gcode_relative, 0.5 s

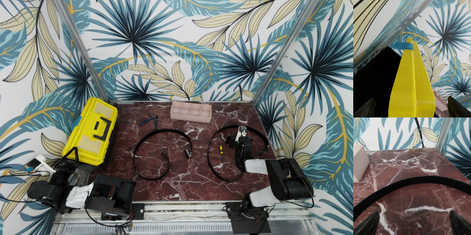R 381 -328 88, 90 -24 -37, -23 -97 8, 93. L 193 512 251, 100 -1 0, -1 -68 73, 93. Camera -103 68 891, 61 -3 -79, -1 -100 2

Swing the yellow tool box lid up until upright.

T2 G91 G1 X-0.2 Y-0.9 Z-0.8 A-0.2 B-0.1 C0.2 S67.8
